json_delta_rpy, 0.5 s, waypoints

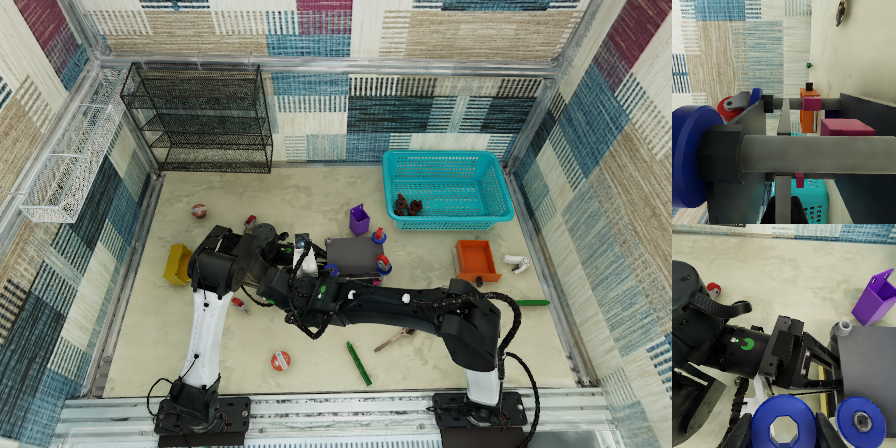R 281 82 165, 82 7 -56, 8 -100 -1, 37. L 342 16 81, -18 -98 0, 1 -1 -100, 6. Camera -168 33 982, 57 -3 -82, -2 -100 1

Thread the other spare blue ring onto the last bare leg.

{"right": {"position": {"x": 53.5, "y": -36.7, "z": -5.3}, "rotation": {"roll": -0.2, "pitch": -2.3, "yaw": -8.3}, "grip": 0.33}, "left": {"position": {"x": 0.0, "y": 0.1, "z": 0.0}, "grip": 0.00}}
